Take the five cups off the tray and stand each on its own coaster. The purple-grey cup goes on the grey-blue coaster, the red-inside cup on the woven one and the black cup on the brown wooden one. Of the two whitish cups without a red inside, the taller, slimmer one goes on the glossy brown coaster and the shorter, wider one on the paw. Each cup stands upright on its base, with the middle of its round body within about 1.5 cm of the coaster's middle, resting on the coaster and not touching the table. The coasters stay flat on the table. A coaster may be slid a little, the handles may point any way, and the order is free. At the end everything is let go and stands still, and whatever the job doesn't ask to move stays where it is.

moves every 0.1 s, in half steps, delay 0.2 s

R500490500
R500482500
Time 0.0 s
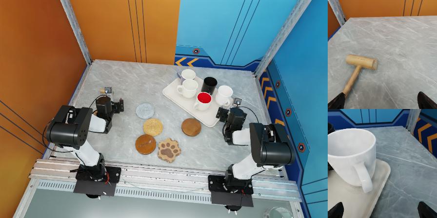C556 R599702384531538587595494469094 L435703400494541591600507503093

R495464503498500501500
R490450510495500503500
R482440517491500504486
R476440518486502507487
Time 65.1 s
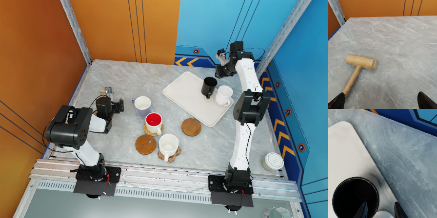C556 R584686431488588546595497530034 L435703400495541591600507503093

hold
R499496503
R501494504
R501494504
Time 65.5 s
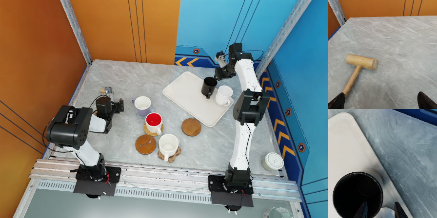C556 R584688429487589543595499531034 L435703400495541591600507503093

R501494504
R501494504
R501494504
R501494504
R502496503
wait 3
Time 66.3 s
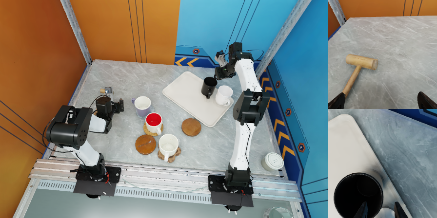C556 R584687430487589544595498531034 L435703400495541591600507503093

R498522508
R496544515
R494560516
R493572512
R496560508
R499542506
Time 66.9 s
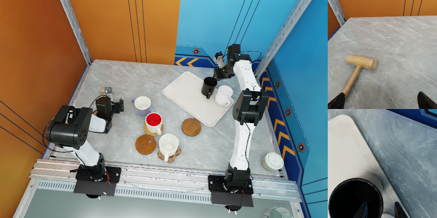C556 R583693431487589544595498532034 L435703400495541591600507503093

R501522504
R501512502
R502508499
R502508496
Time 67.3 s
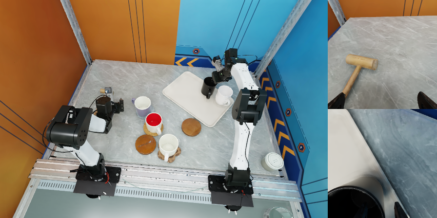C556 R582697432487589544595498532034 L435703400495541591600507503093

R502508496
R501508494
R501506494
R502504496
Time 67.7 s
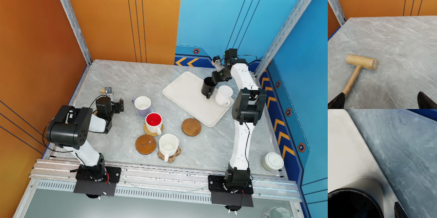C556 R582698433487588545595498532034 L435703400495541591600507503093

R502498499
R501492502
R501492502
R501492502
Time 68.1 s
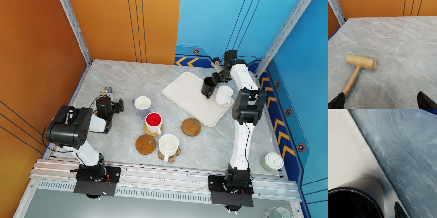C556 R583699432487589543595498532034 L435703400495541591600507503093

R500492500
R500492500503500501466
R500494500502500499466
R500492500502500499486
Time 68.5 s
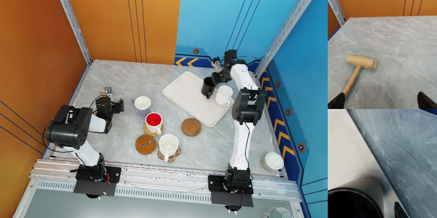C556 R583699432487589544595498531014 L435703400495541591600507503093

R500492500503500501491
R500476500503500501491
R500460500503500501491
R500436500
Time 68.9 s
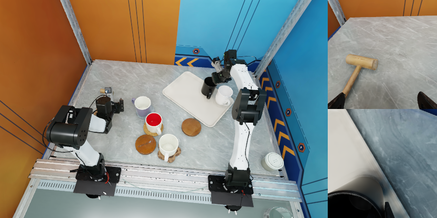C556 R583699432488589544595498531010 L435703400495541591600507503093

R499410503
R498420511506500501491
R498456508
R498502497
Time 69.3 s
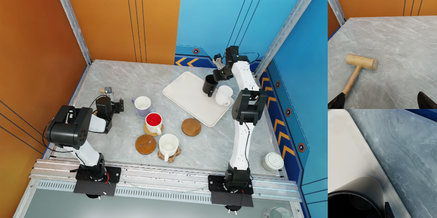C556 R583687432489588546595496531010 L435703400495541591600507503093

R496524493492500503491
R497520499
R496508505
R496500508
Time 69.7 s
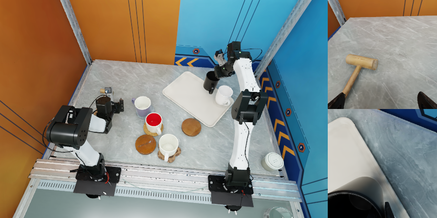C556 R583688431489589544595497531010 L435703400495541591600507503093

R496500508
R497498507
R497494507
R497494507
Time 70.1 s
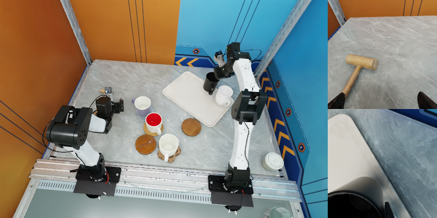C556 R583688431489589543595497530010 L435703400495541591600507503093

R498496504
R497496502
R497496502
hold
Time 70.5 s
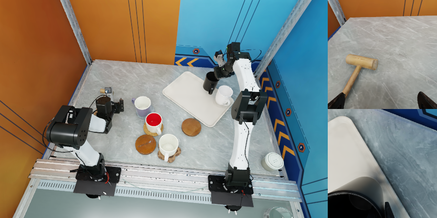C556 R583688432488589545595497531010 L435703400495541591600507503093

hold
hold
R486498490500498500491
R474500479
R451500456500494500491
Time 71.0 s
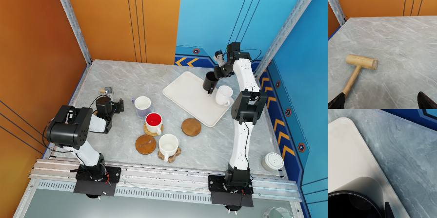C556 R583688432488589545595498531010 L435703400495541591600507503093

R433482437502494499491
R422452425511492498491
R418434422518494498491
R424440409519494497491
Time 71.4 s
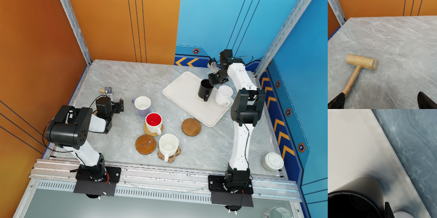C556 R572696422485592536593502535010 L435703400495541591600507503093

R431454397515496497491
R444470386512496497491
R454476379512496497491
R468480374512496497491
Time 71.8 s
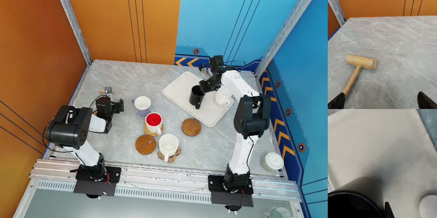C556 R557692404481590538591501542010 L435703400495541591600507503093

R476480376512496497491
R487486388512498497491
R497494399511500498491
R505506422509502496491
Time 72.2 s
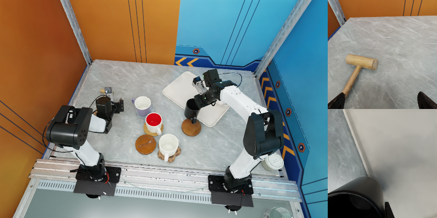C556 R550691381479590539588500548010 L435703400495541591600507503093

R510516440507502496491
R511516471507504496491
R513512491507504496491
R514506503509504496491
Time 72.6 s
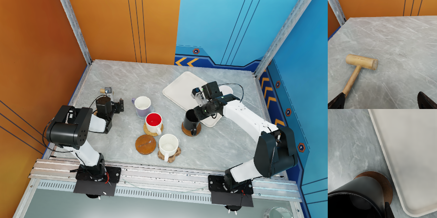C556 R549694369478590538587500549010 L435703400495541591600507503093

R512502507509504496491
R512502504508504497491
R513498501507504496491
R513498501507504496491
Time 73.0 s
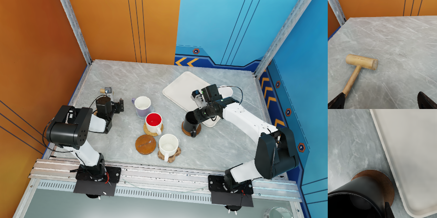C556 R549695369478589539587500549010 L435703400495541591600507503093

R513498498504504495491
R513498498504504495491
R512498497504504495491
R509496499
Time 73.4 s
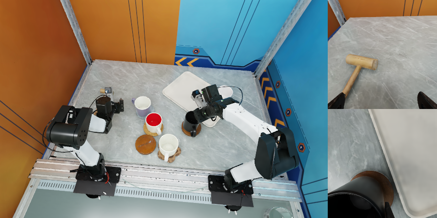C556 R549695369479589541587499548010 L435703400495541591600507503093

R504498499
hold
hold
hold
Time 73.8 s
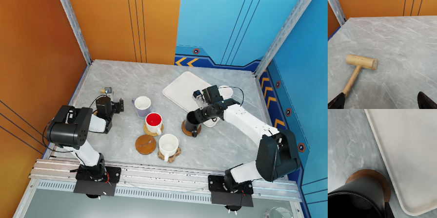C556 R551695369481589542588497547010 L435703400495541591600507503093

hold
R498510501
R500520500
R500520500498498501521
R500518500498498501521
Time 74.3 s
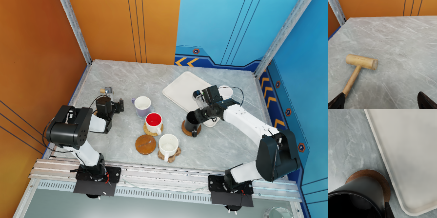C556 R550696369481588543588496547010 L435703400495541591600507503093

R501506497497498499516
R504500488493498497500
R506476484491498497500
R506450484491498497500
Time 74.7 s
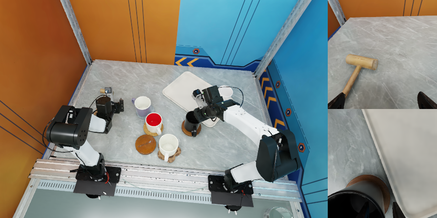C556 R550694371479586546588496547029 L435703400495541591600507503093

R507434488491500497500
R509438484488500496500
R520470484484500494500
R530498484481502493500
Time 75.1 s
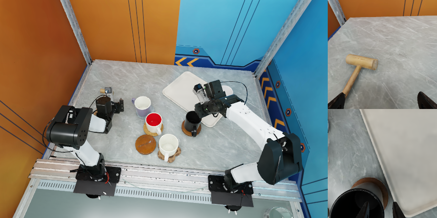C556 R549682373478584550588496547029 L435703400495541591600507503093

R555516504478506493500
R576522526481510493500
R599524554484512494500
R611532567485512496500
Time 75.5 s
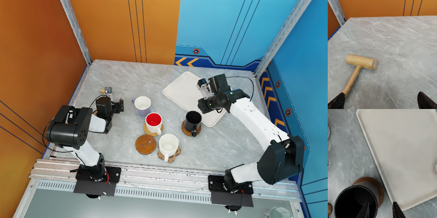C556 R555678376481585549591497542029 L435703400495541591600507503093

R618534575485512496506
R617534580486510497506
R614532582487510499500
R614532582488510501500
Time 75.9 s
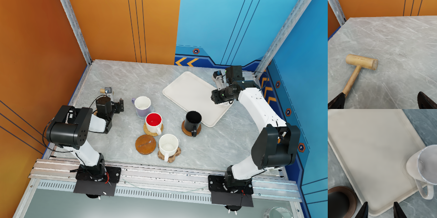C556 R576679390489586550596496529035 L435703400495541591600507503093

R603534570487510502500
R592536561485508503500
R570538542482504502500
R553540529482502502500
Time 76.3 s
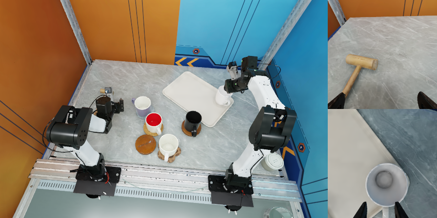C556 R595680406495585553598495518035 L435703400495541591600507503093

R528540505481500503500
R510540490482496505500
R502540482482496505500
R499540481483496504500
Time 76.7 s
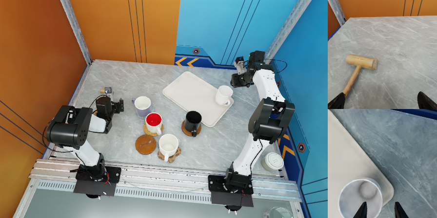C556 R602680412497585553599494515035 L435703400495541591600507503093

R500538483483496504500
R500538483483496504500
R500536486485496503500
R500526490489498502500
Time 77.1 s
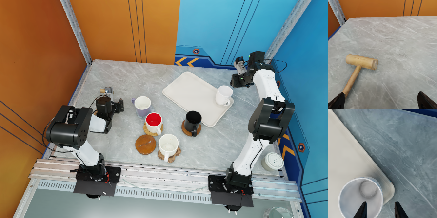C556 R602681411495586550599496516035 L435703400495541591600507503093

R499510496
hold
R501494502
R501496502
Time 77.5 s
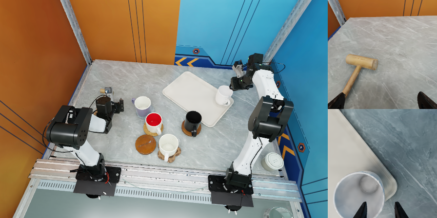C556 R601685409494589545598498518035 L435703400495541591600507503093

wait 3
R500520507
R498544516
R498560518
R498574516
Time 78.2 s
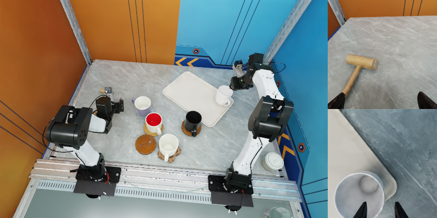C556 R602685410494588547598497518035 L435703400495541591600507503093

R497564509
R497544507
R496526505
R495518503
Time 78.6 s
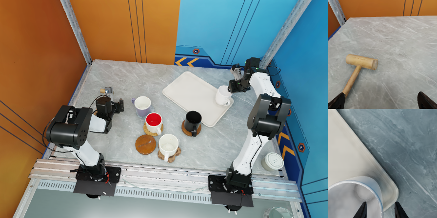C556 R602694412494589546598498518035 L435703400495541591600507503093

R496516501
R496516498
R495518496
R495514496
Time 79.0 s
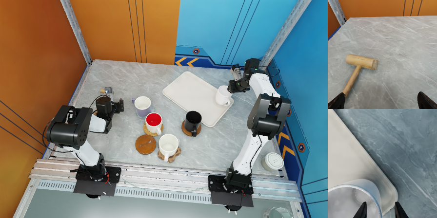C556 R602694412494588547598497518035 L435703400495541591600507503093

R499510498
R498504501
hold
R499504498
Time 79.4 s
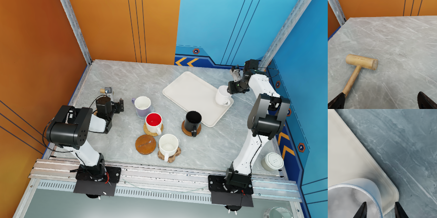C556 R602695412494588547598497518035 L435703400495541591600507503093

hold
hold
hold
hold
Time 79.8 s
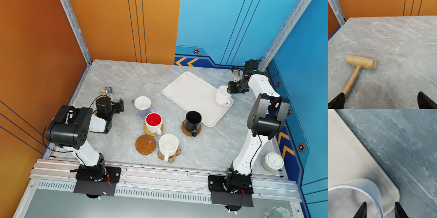C556 R602696412494588546598498517035 L435703400495541591600507503093

R500500500500500500465
R500500500500500500465
R500500500500500500486
R502500499500500500491
R502482499500500500491
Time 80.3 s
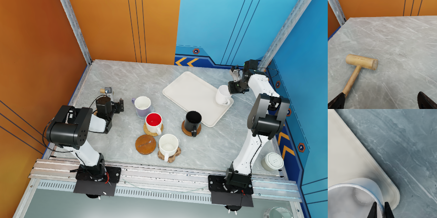C556 R602696412494588546598498517009 L435703400495541591600507503093

R502466499500500500491
R502442499
R501418502
R501420509
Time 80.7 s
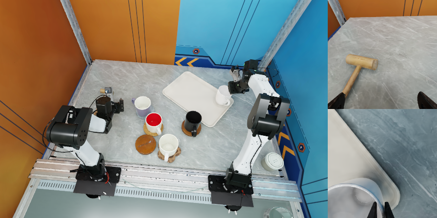C556 R602696411494590544599498517009 L435703400495541591600507503093

R501432512509498499491
R500454507507498500491
R499462506507498500491
R500460510510498500491
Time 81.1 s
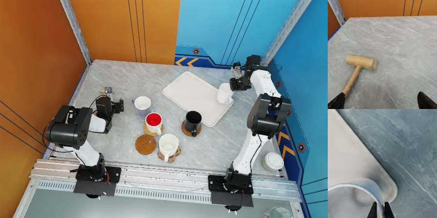C556 R602691411494590542599498517009 L435703400495541591600507503093

R500458514512498499491
R500460514512498499491
R499466513510498500491
R499478506507498500491
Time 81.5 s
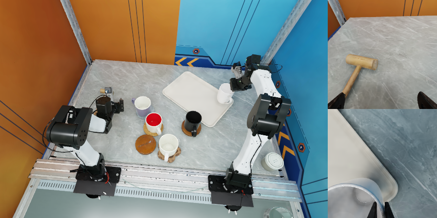C556 R602688411495590543599498517009 L435703400495541591600507503093

R497484502
R497488499
R497488499
R497488499
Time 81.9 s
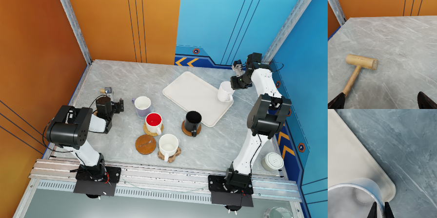C556 R602687412495589544598497517009 L435703400495541591600507503093

R497488499
R498490501
R500496500
hold
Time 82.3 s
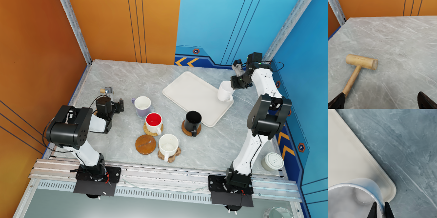C556 R602685412494589546598497518009 L435703400495541591600507503093

hold
R500504500
hold
R500504500
R500504500
hold
R502504499
R502504499
R501504497
R499488498
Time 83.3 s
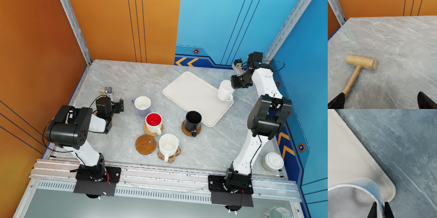C556 R602685412494589546598497518009 L435703400495541591600507503093

R499472498
R478446486498498501491
R456422474500494500491
R419408451500488500491
R392398433500484500491
R380402422498484501491
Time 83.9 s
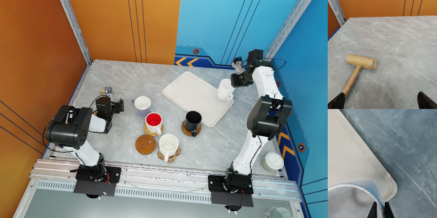C556 R594676408492588546597497523009 L435703400495541591600507503093

R381418416496486501491
R386454413493488500491
R387484412492490498491
R383508410491490497491
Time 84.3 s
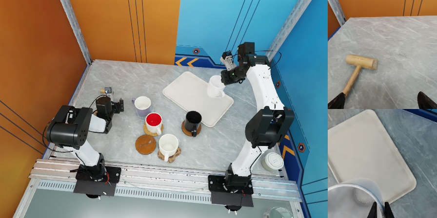C556 R574661398485586548594497535009 L435703400495541591600507503093

R379516410489490495491
R376514417492490496491
R379510420495490496491
R381510421497492495491
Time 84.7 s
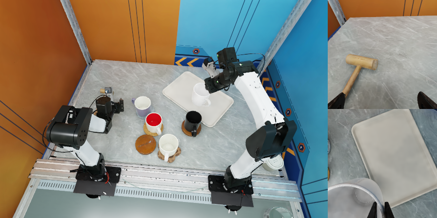C556 R551661383478588543588498548009 L435703400495541591600507503093

R382510425498494497491
R380512426499494496491
R380514429499496496491
R378516433502496496491
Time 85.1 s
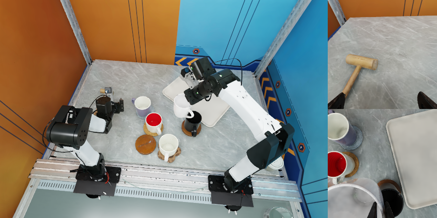C556 R527662367473588538580499559009 L435703400495541591600507503093

R375520440502496496491
R373526448502496496491
R372526456505496497491
R393540471506500498491
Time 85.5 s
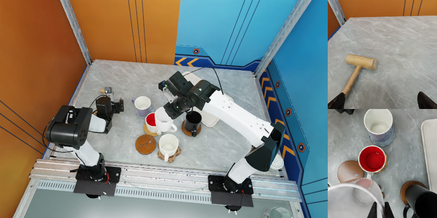C556 R506664351469589533572500569009 L435703400495541591600507503093

R414556483507502500491
R443588502507508500491
R464620515508510497491
R479624519507510496491
